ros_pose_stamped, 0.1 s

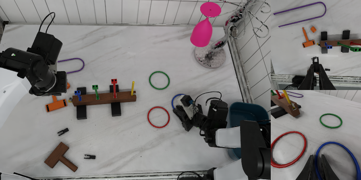R 301 -227 14, 61 59 -53, 70 -71 1, 21. L 310 220 195, 22 2 -98, 5 -100 0, 12. Camera 0 11 849, 42 -7 -90, -3 -100 6
right_pose: {position: {x: 0.3007, y: -0.2265, z: 0.0144}, orientation: {x: -0.809, y: -0.334, z: -0.450, w: 0.179}}
right_gripper: {position: 0.0211}
left_pose: {position: {x: 0.3100, y: 0.2202, z: 0.1951}, orientation: {x: -0.994, y: -0.026, z: -0.110, w: 0.005}}
left_gripper: {position: 0.0123}

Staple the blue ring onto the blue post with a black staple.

right_pose: {position: {x: 0.3009, y: -0.2266, z: 0.0124}, orientation: {x: -0.810, y: -0.331, z: -0.447, w: 0.184}}
right_gripper: {position: 0.0205}
left_gripper: {position: 0.0002}
